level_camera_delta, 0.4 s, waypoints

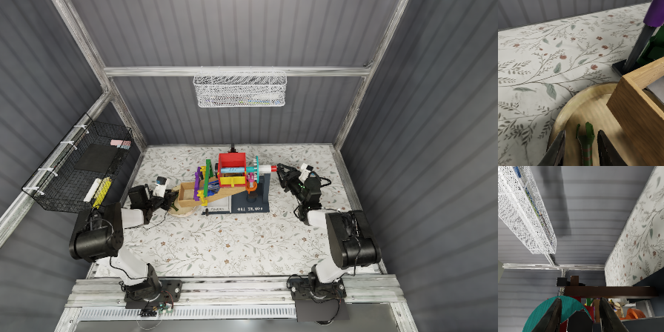R 127 688 539, -53 0 85, 0 100 0, 36. L -375 841 514, 35 50 79, 92 1 -40, 29. Camera 894, -1 78 63, 100 1 0

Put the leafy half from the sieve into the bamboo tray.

R521500466498500499501 L493460472499501500501
